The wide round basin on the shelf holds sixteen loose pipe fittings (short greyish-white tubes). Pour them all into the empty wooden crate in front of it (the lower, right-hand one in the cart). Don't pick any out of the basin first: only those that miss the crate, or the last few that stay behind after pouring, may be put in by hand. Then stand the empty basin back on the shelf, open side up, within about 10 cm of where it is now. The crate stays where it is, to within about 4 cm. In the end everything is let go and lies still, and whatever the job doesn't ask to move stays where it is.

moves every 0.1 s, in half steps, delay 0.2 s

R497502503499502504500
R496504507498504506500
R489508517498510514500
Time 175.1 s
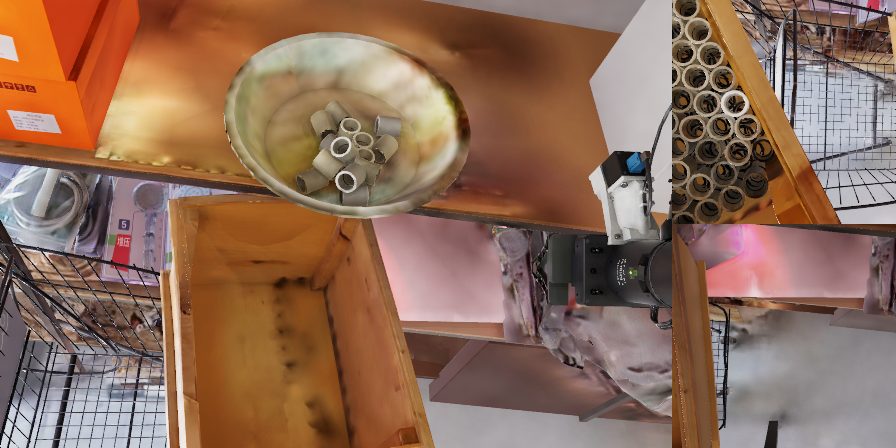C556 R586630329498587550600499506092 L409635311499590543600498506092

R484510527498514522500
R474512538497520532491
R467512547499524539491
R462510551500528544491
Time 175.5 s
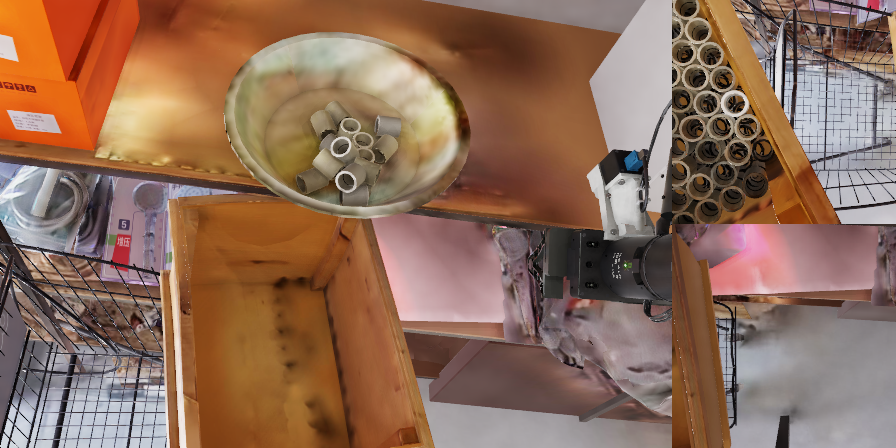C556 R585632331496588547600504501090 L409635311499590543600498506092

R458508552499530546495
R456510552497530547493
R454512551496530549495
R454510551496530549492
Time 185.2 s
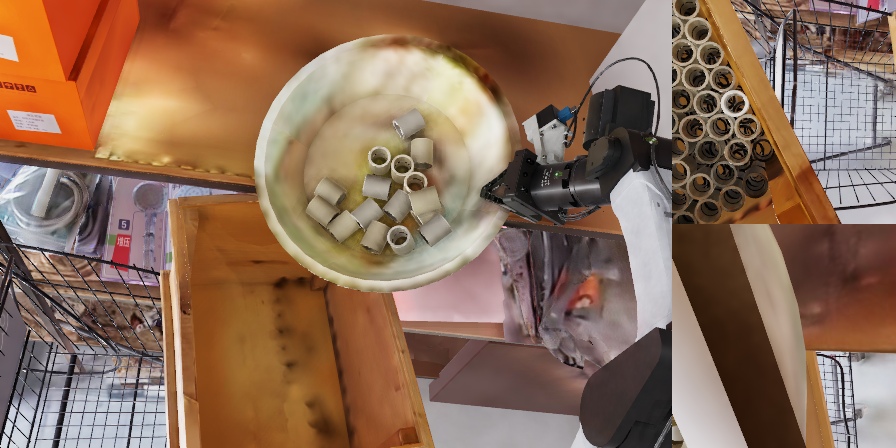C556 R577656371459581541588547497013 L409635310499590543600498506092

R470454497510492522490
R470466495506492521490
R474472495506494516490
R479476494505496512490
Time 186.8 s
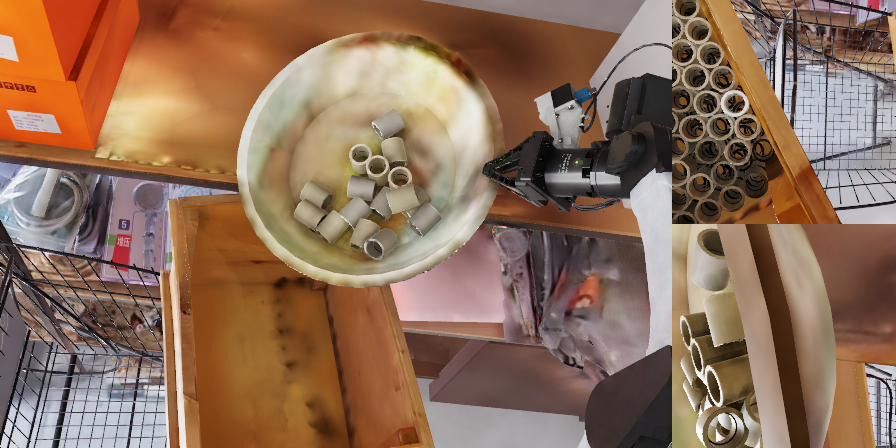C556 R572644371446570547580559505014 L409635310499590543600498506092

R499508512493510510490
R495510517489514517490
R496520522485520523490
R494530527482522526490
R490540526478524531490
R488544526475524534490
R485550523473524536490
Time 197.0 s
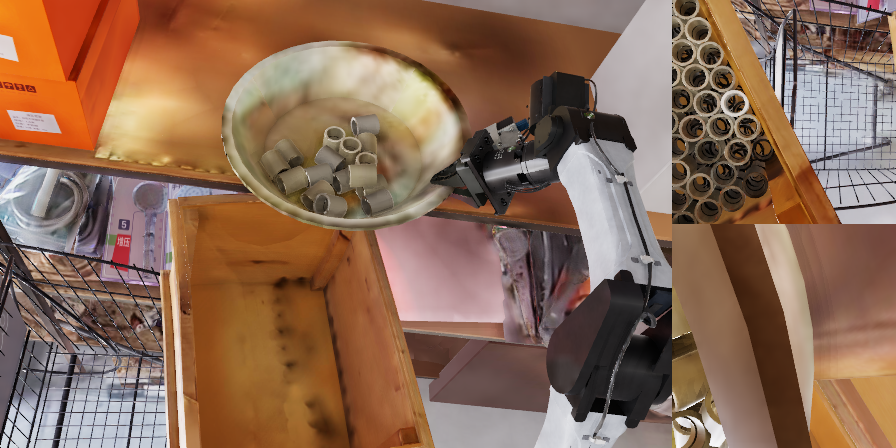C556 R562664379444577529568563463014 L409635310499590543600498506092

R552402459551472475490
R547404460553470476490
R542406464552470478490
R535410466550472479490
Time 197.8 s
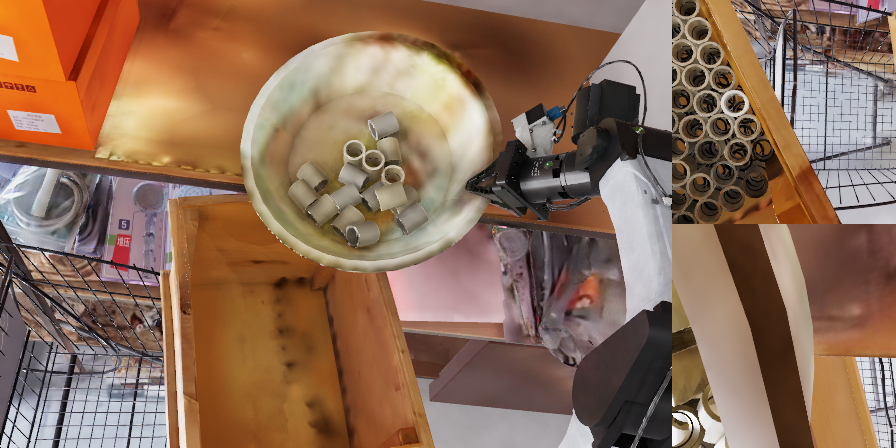C556 R572657373450578537582557491014 L409635310499590543600498506092

R511428478526492497490
R509430478524492497490
R508430479524494497490
R508430479524494497490
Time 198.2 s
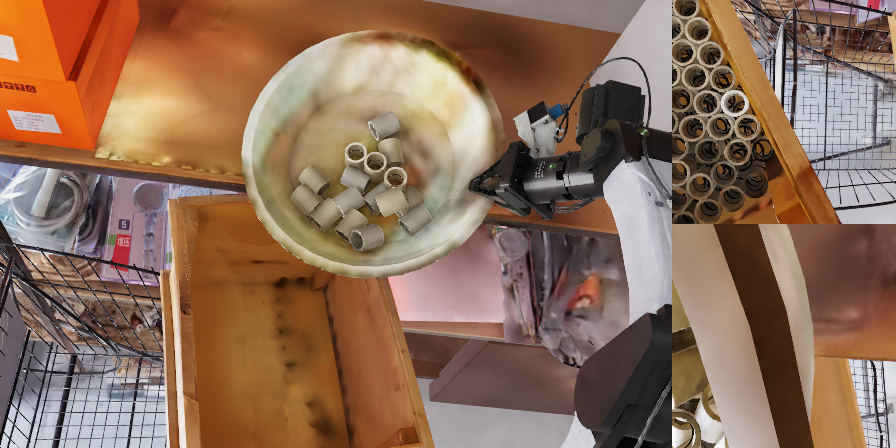C556 R572656373450578538583556495014 L409635310499590543600498506092

R506432481521494498490
R500438485518496501490
R493448490513498506490
R483458493509498511490
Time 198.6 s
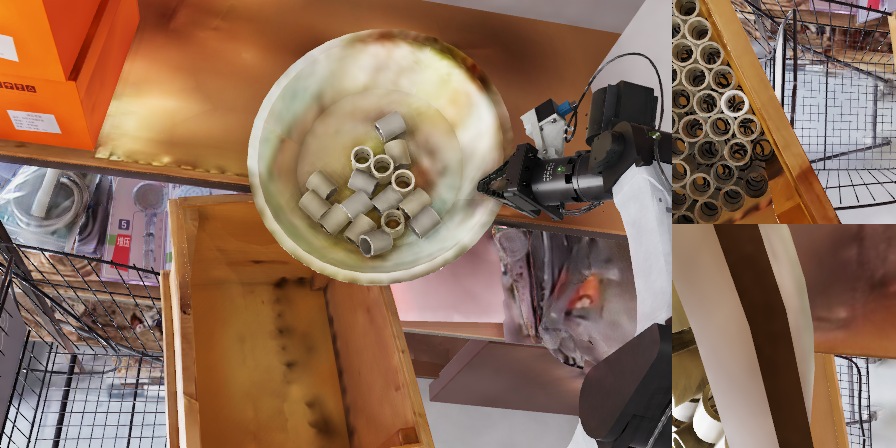C556 R575654372453578541586551500014 L409635310499590543600498506092

R480472496505498512490
R482484499500498513490
R487492502499500510490
R491494502500500506490
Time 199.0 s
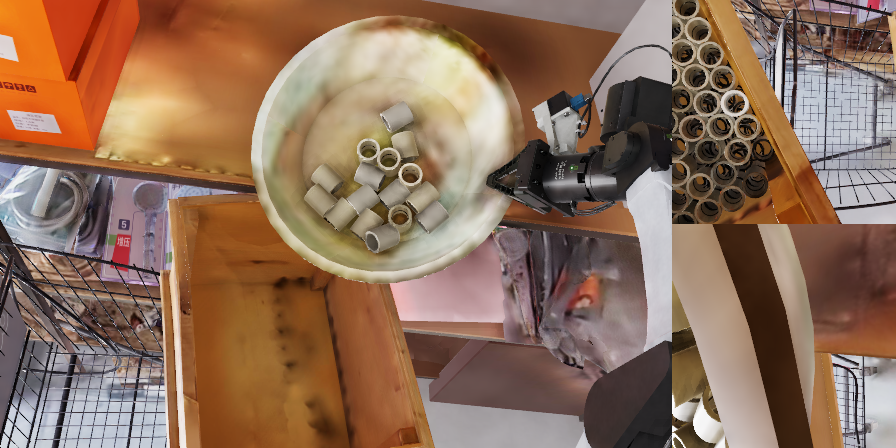C556 R575649370453576545586551503014 L409635310499590543600498506092

R495496503
R499498504
hold
hold
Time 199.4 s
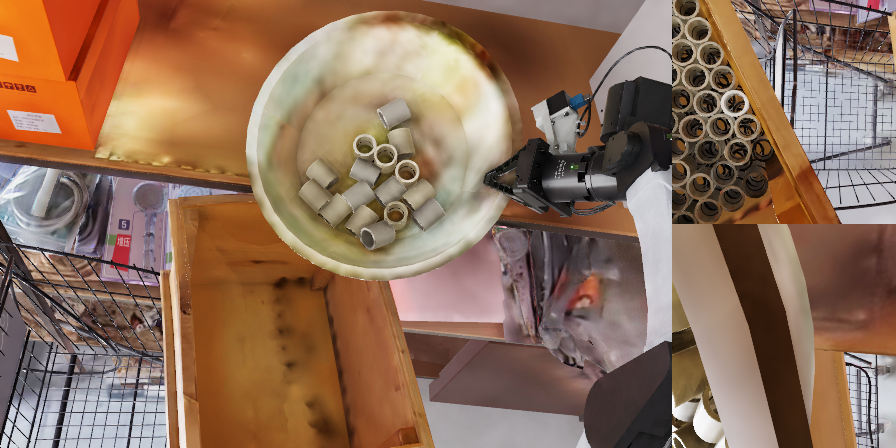C556 R574648370450575544584554503014 L409635310499590543600498506092

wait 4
R500496500505498497490
R499494496507498496490
R498488487515496492490
R494484471520494487490
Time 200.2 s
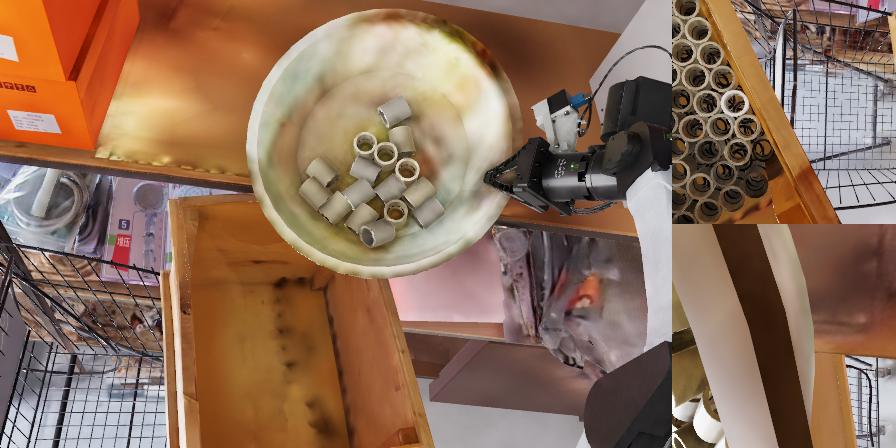C556 R574648371450574546584554503014 L409635310499590543600498506092

R489480459528492481490
R486478454536494477490
R481482451537496473490
R478490448535500473490
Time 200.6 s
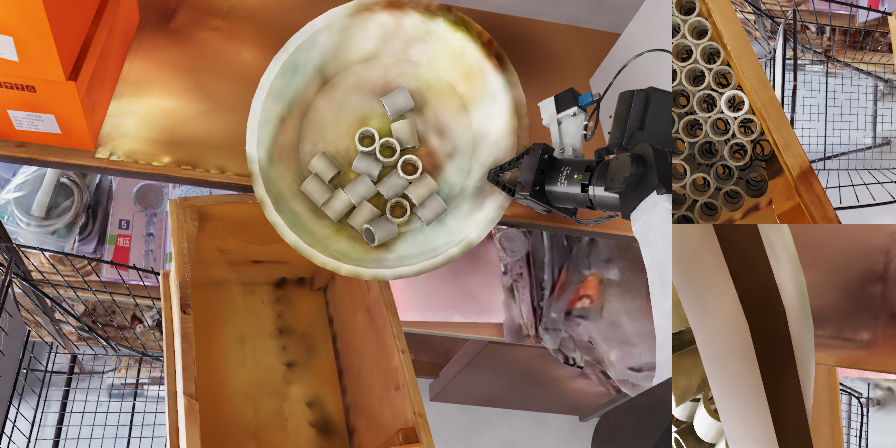C556 R574643368453568556586549513014 L409635310499590543600498506092

R481500451531502474490
R488508455528506475490
R495514461523508478490
R499516466521512477490
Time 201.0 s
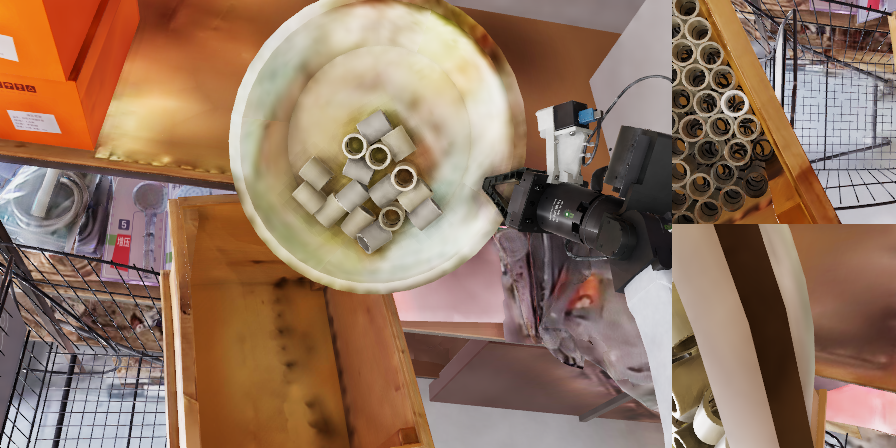C556 R568637360456557569589535528014 L409635310499590543600498506092

R501516469521514479490
R504514472521514479490
R506514473521516479490
R506514473521518479490
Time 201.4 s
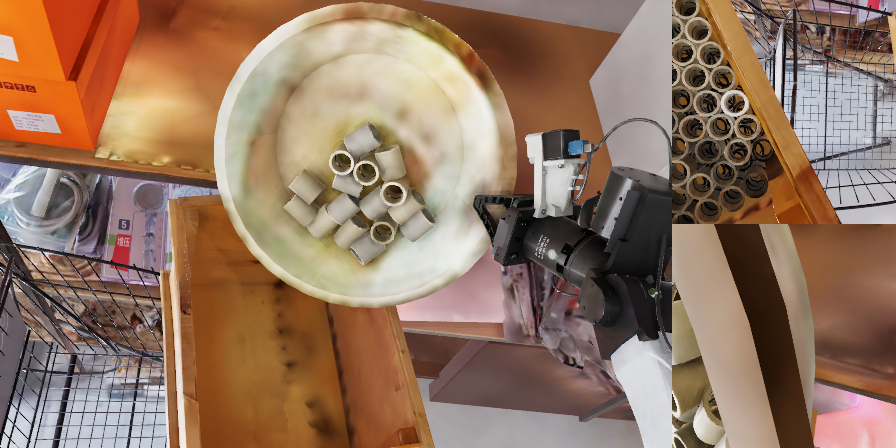C556 R564636353458548577591524535014 L409635310499590543600498506092

R508514473523520480490
R510516474523520480490
R513514477523522480490
R515512477523524480490
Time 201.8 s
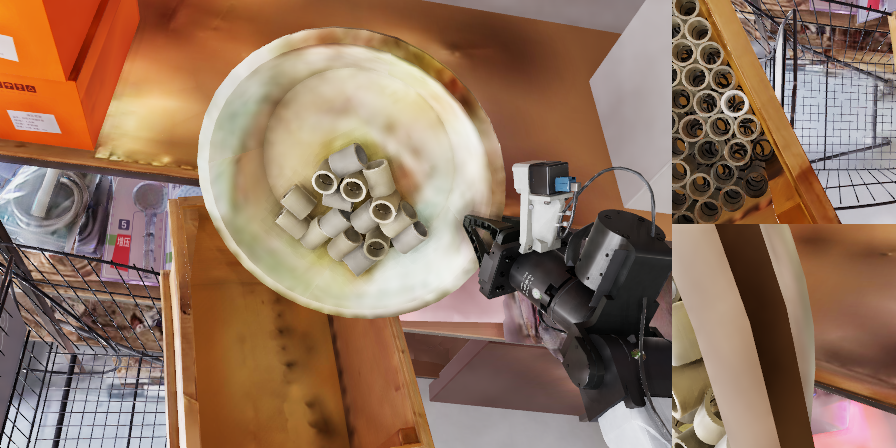C556 R560636345459539582591512540014 L409635310499590543600498506092

R515512477524526482490
R517510478524528482490
R521508479526530483490
R522510481526530483490
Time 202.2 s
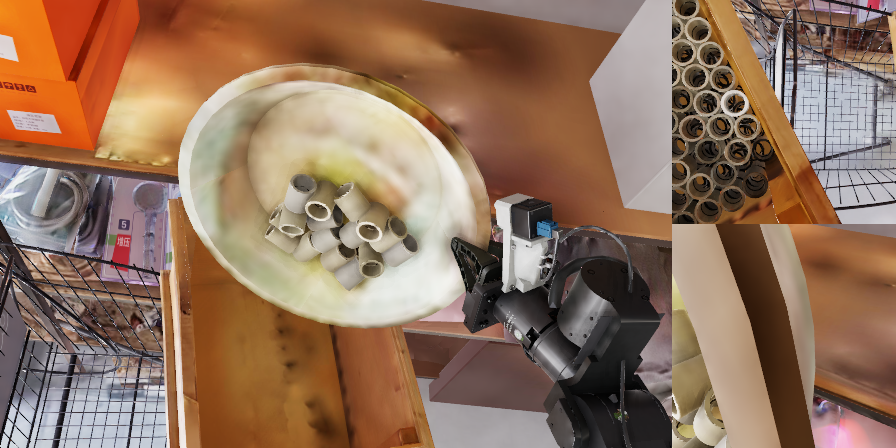C556 R555636338458529586590500543014 L409635310499590543600498506092

R525512480525532485490
R525516480523534484490
R527520485521534485490
R533524493519536487490
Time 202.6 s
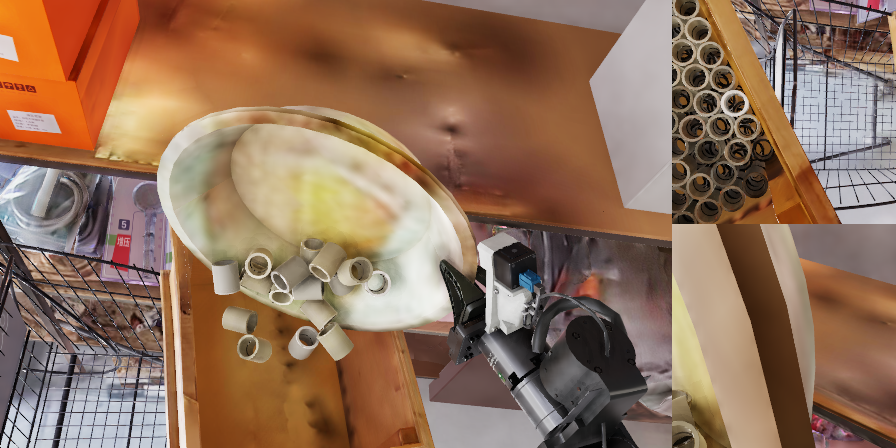C556 R551635330458516589589487544014 L409635310499590543600498506092

R539530501512538487490
R544540515501540488490
R544544519500540487490
R544542519500540487490
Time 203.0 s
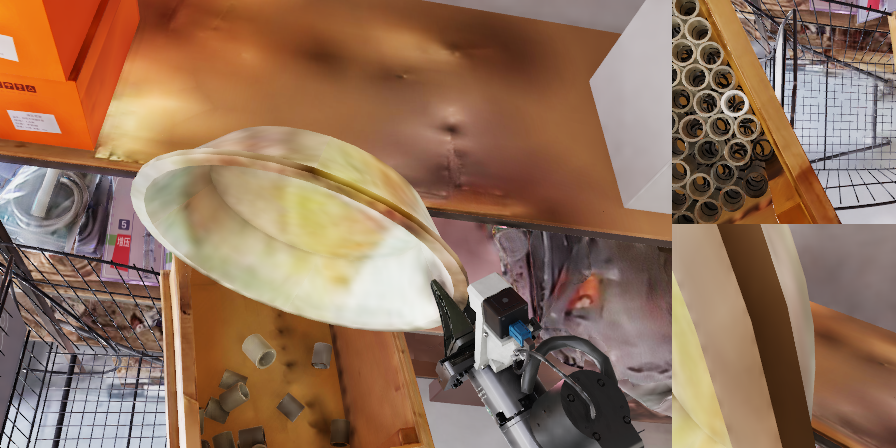C556 R547632323456503590587479544014 L409635310499590543600498506092

R542538514501538488490
R540536514503536490490
R540534520500536492490
R542536521497538491490
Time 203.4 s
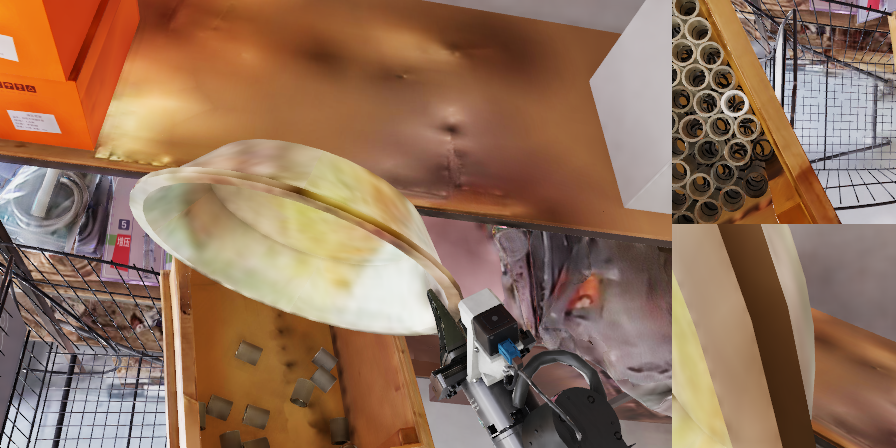C556 R547634321457500590587474542014 L409635310499590543600498506092

R540538520497538491490
R542538521496536493490
R543536525494536492490
R544534528493536494490
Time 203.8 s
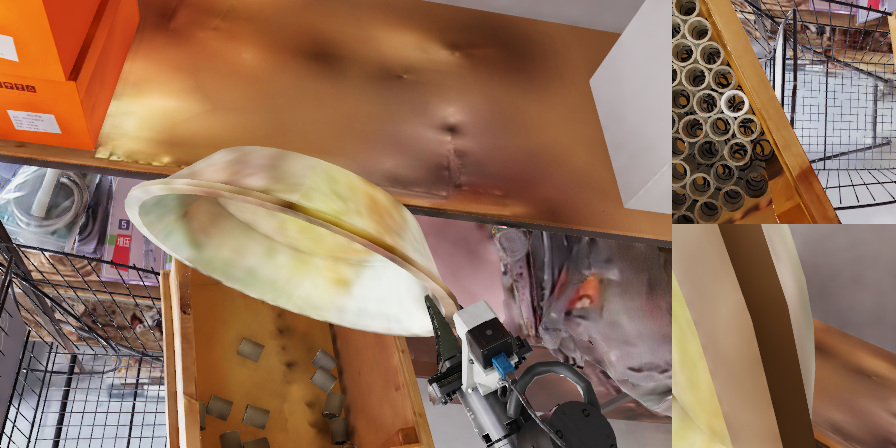C556 R546634320458498590587471540014 L409635310499590543600498506092

R542534527493534494490
R542534527493534496490
R540534526491534495490
R541528525493532496490
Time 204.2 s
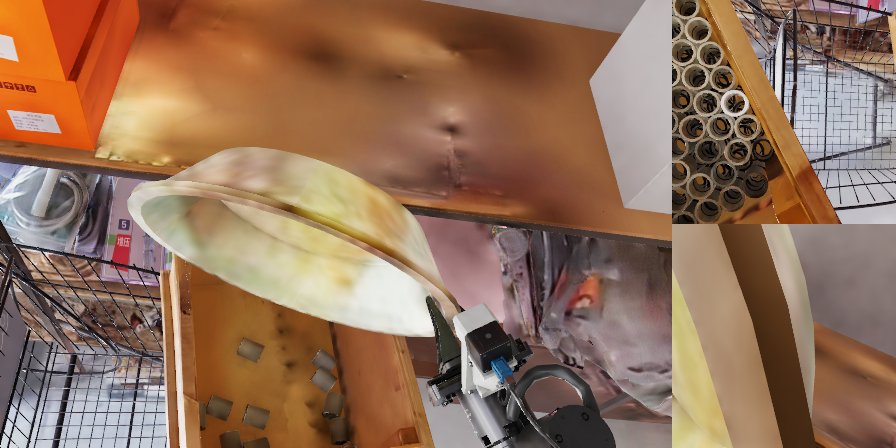C556 R546634320459497591587470539014 L409635310499590543600498506092

R540518520495530496490
R536514519496526499490
R531506513498522499490
R526502510500518500490
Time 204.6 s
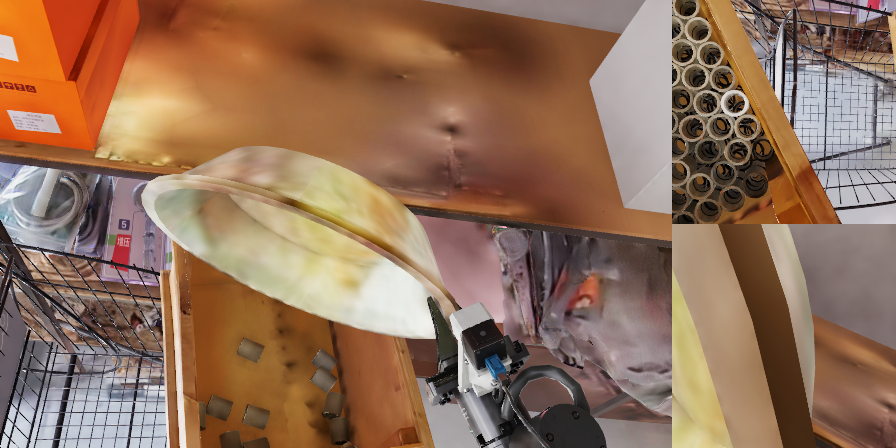C556 R548637321464499593589470534014 L409635310499590543600498506092

R521498506500514500490
R513498504500510500490
R508498502
hold
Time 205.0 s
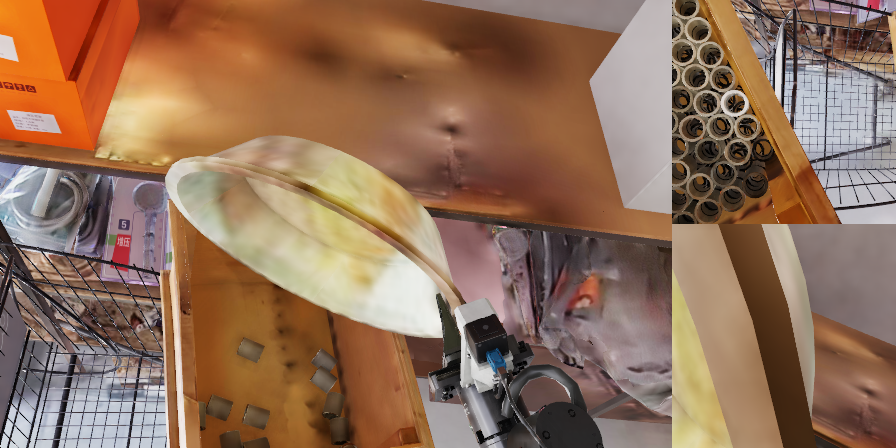C556 R551638322471500596591469528014 L409635310499590543600498506092

hold
R496498499
R496498499
hold
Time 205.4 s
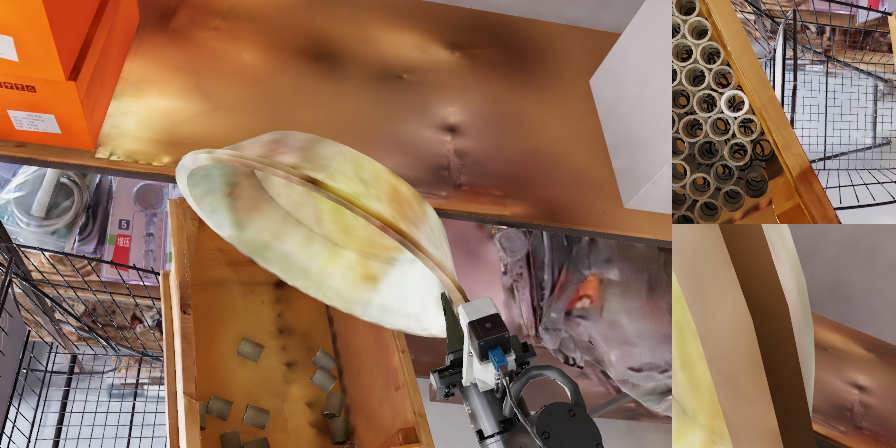C556 R552638323473500596592469526014 L409635310499590543600498506092

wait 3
R503496505494498500490
R508494509486496498490
R517484528478496504490
R522460544477498516490
R523440557474496530490
R519440562469492535490
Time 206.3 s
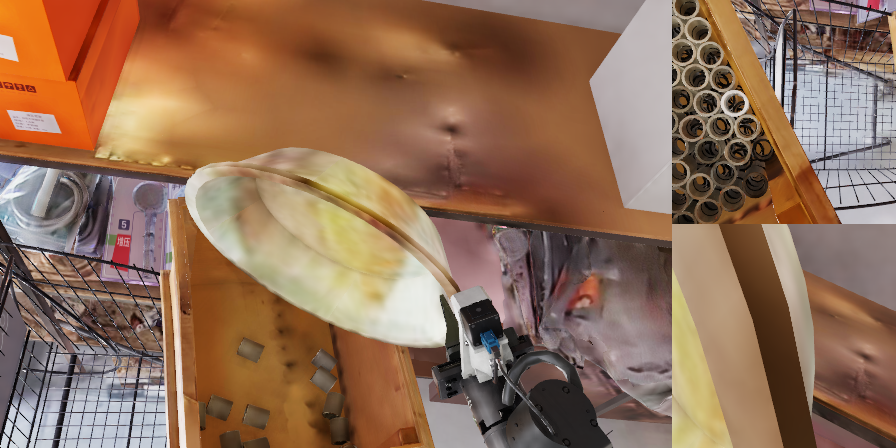C556 R555642326475515596590468529014 L409635310499590543600498506092

R505454541479488529490
R503456540479488529490
R507456548472488531490
R513458562467492534490
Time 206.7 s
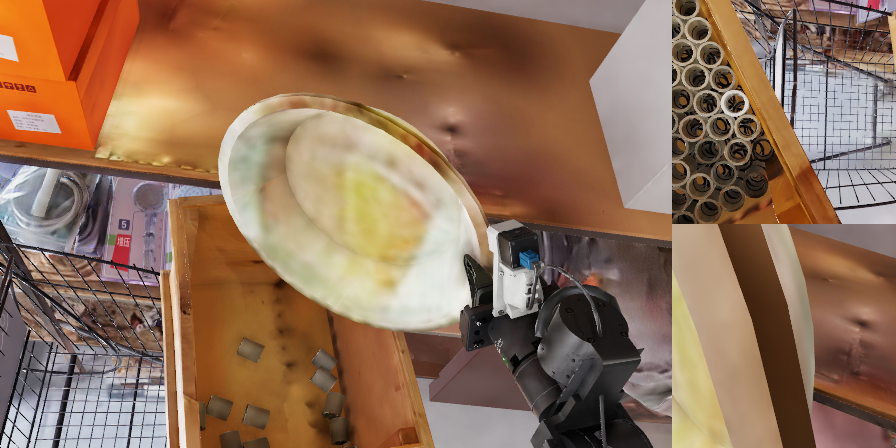C556 R561639336477530592594483529014 L409635310499590543600498506092

R515462563466496536490
R502472551470500539490
R495480544471504542490
R491490537471508543490
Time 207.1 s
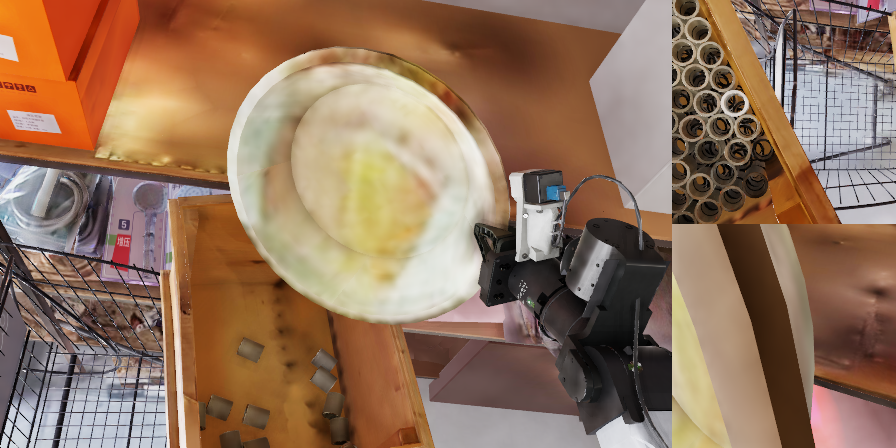C556 R565638346473546584596502529014 L409635310499590543600498506092

R492496535469514543490
R490498533469516543490
R488498532471518543490
R485498531470520545490
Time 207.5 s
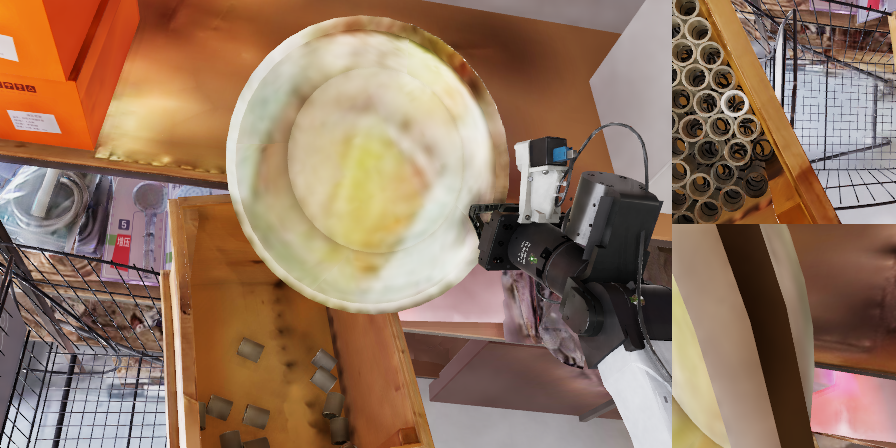C556 R564641353470557577595523520014 L409635310499590543600498506092

R483498530468520545490
R480502532468520545490
R480506532468520545490
R476512531467518547490
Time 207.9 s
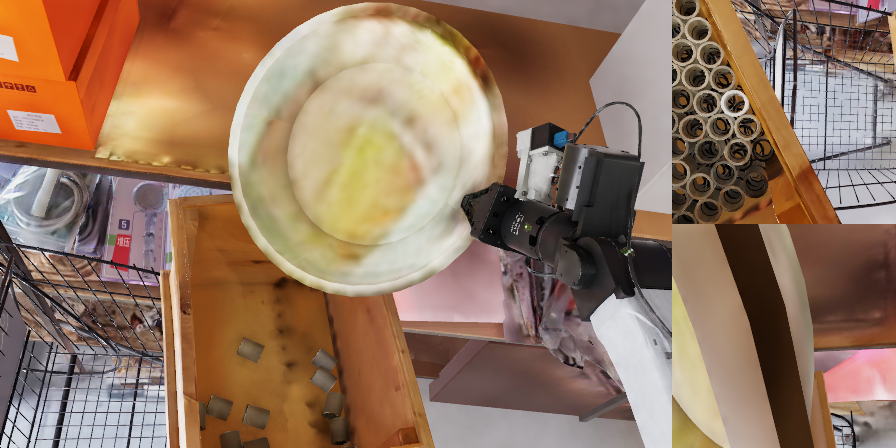C556 R564644358470565569591541501014 L409635310499590543600498506092

R473518528467518547490
R471520529467518547490
R471520527466518544490
R469516528466518544490
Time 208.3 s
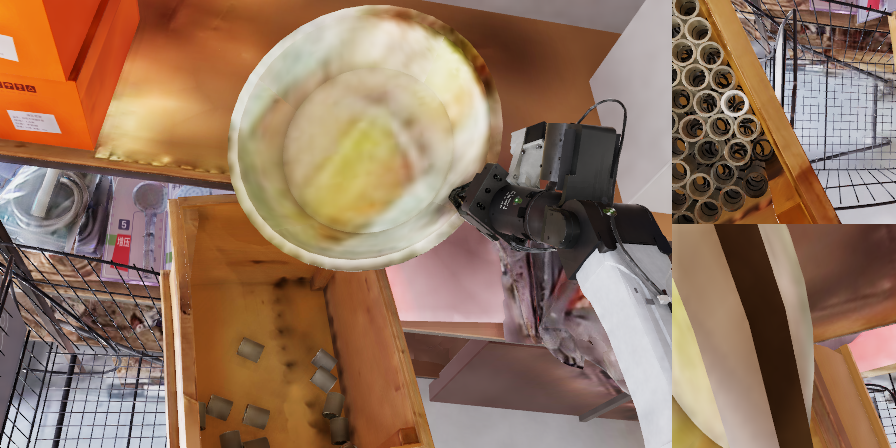C556 R562650364466572561581555481014 L409635310499590543600498506092

R466514530468516545490
R466514532471514543490
R466516532473514542490
R471518529479508536490
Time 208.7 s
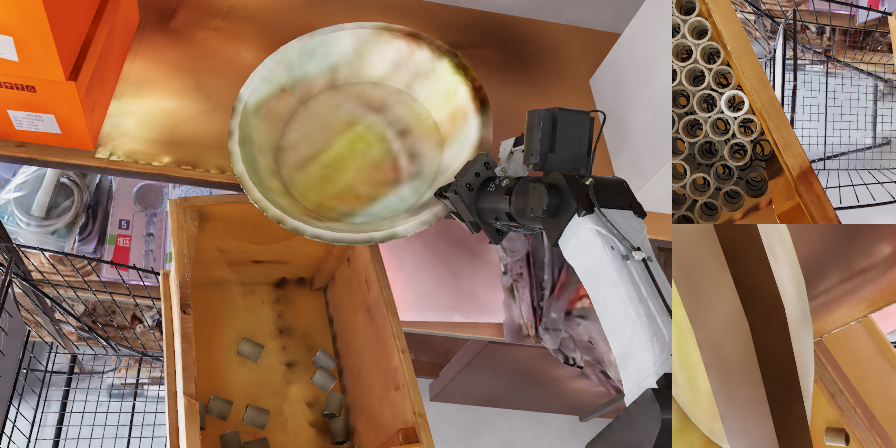C556 R559657369461576552567562459014 L409635310499590543600498506092

R476516524485504529490
R479510523493500523490
R484498518499496516490
R487498515500494513490
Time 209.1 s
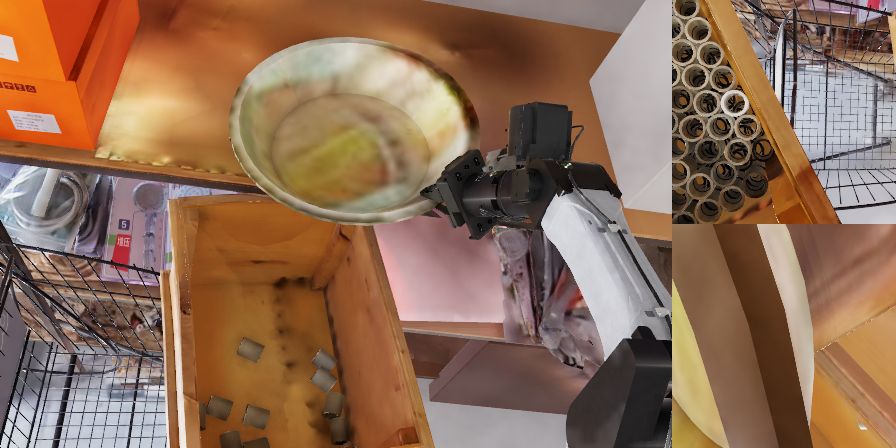C556 R557664373455577546554564446014 L409635310499590543600498506092

R490500512502494509490
R492504512502494509490
R493506508500492508490
R494508507500492506490
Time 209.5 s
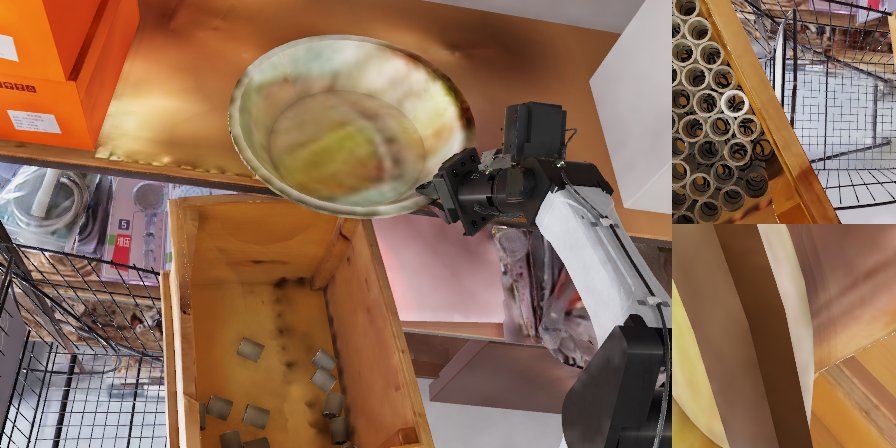C556 R556666376454576546552566445014 L409635310499590543600498506092

R494510505500492506490
R495514503500494506490
R496512501498494506490
R495510496496494505490
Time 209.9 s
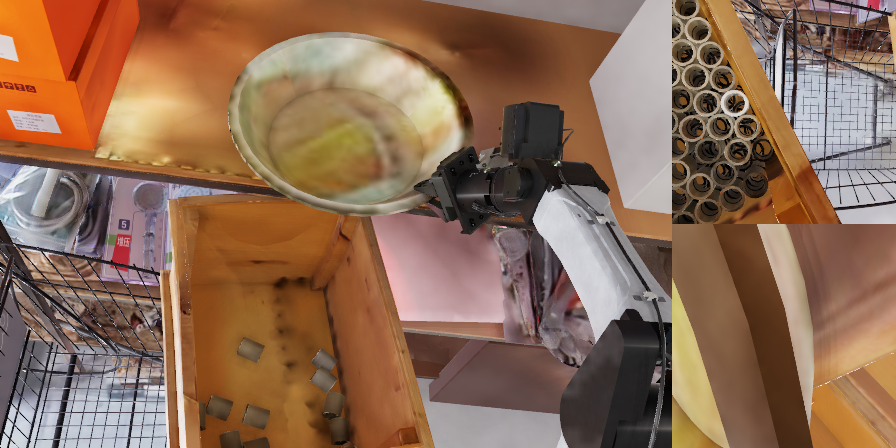C556 R556667377453575547551566445014 L409635310499590543600498506092

R496510493496492505490
R496508493496492505490
R496508493496492505490
R496508493496492505490
R495508494499492504490
R495506494499492504490
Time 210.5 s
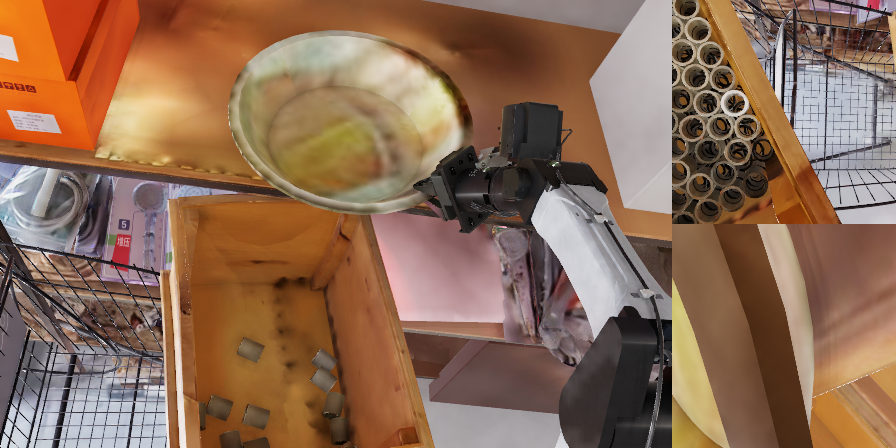C556 R556667378453574547550567446014 L409635310499590543600498506092

R493506494497494503490
R493504494
R491502495
R491502495
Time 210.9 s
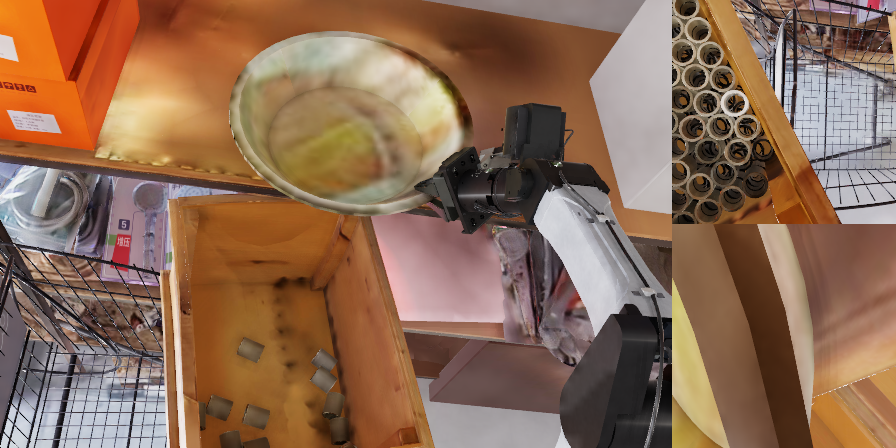C556 R556667378451574547551567446014 L409635310499590543600498506092

R493502496
R492502498
R494502498
R494502498
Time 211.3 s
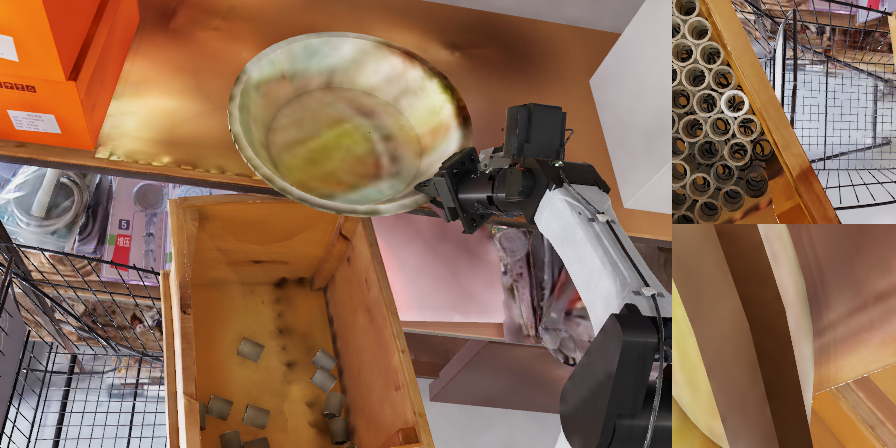C556 R556667378451574546551567447014 L409635310499590543600498506092

R494504498
R494504498
R494504498
R494504498
R496504499
R496504499
R496504499
R497504497
R497504497
R496504499500500500533
R496504499500500500533
R502504499501502498523
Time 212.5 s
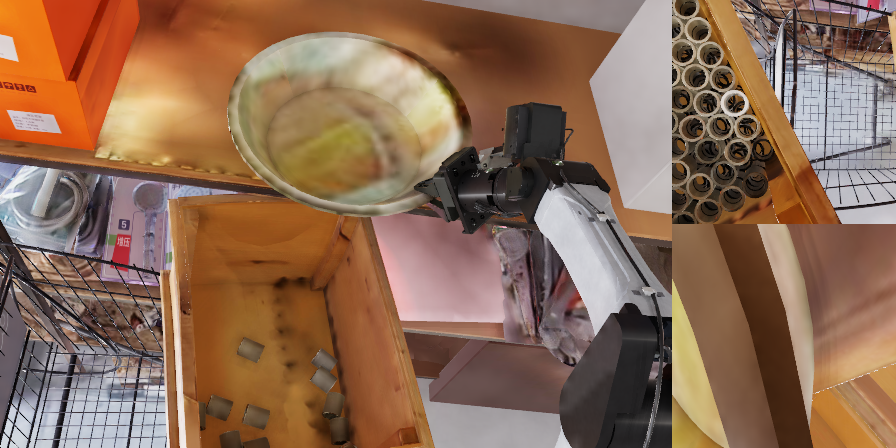C556 R555667378449573545551568447018 L409635310499590543600498506092

R527504506502508492500
R535506508501512490500
R532506505501510490500
R530506505501510490500
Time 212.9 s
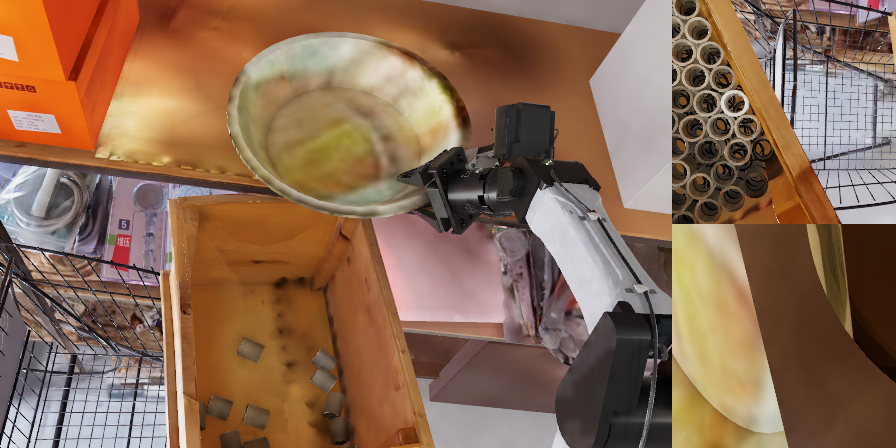C556 R551667376444571542550570449046 L409635310499590543600498506092

R524504505502508492500
R519494499502504494500
R514482494
R520466483
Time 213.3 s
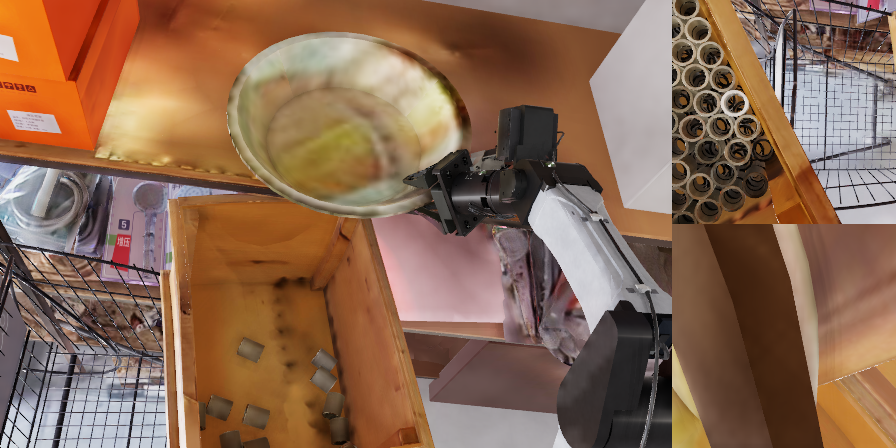C556 R554669377448573544551568447046 L409635310499590543600498506092

R526448476
R535418466509498498500
R540392462515496500500
R548374458516496501500
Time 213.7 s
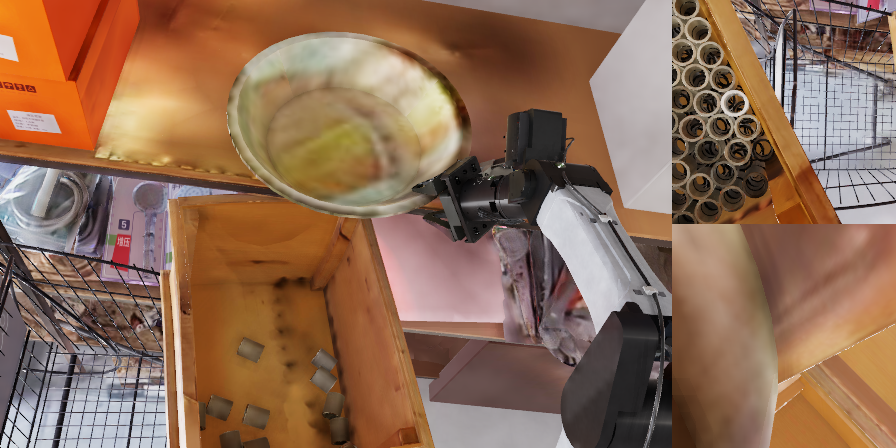C556 R558669374450577541550564442046 L409635310499590543600498506092

R554366460518494501500
R546374464520492502500
R534382468522490502500
R518404476520488502500
